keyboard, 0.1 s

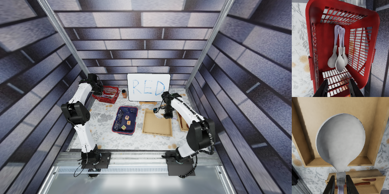R 172 661 325, 2 100 -3, 14 2 99, 20. L -439 634 578, -7 90 44, 12 -43 89, 36. Camera 799, 0 77 63, 100 0 0

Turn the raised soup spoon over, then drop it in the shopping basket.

R> x20 L> r2
